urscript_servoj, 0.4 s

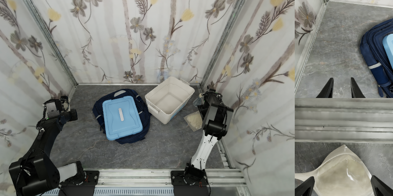R joints -22 121 92 -59 7 66, 374 -475 40, -1 -12 -99, -100 -3 1, 93. L joints 19 69 48 -25 6 5, 327 401 162, 68 13 -72, 19 -98 1, 30. Camera -134 -64 880, 63 -1 -77, 0 -100 1
servoj([-0.3863, 2.1136, 1.6120, -1.0260, 0.1203, 1.1521]) # right
rq_move(7) # right
servoj([0.3355, 1.2001, 0.8344, -0.4370, 0.1070, 0.0917]) # left
rq_move(175) # left

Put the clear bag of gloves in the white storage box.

servoj([-0.3920, 2.1267, 1.5622, -0.9435, 0.1187, 1.1550]) # right
rq_move(4) # right
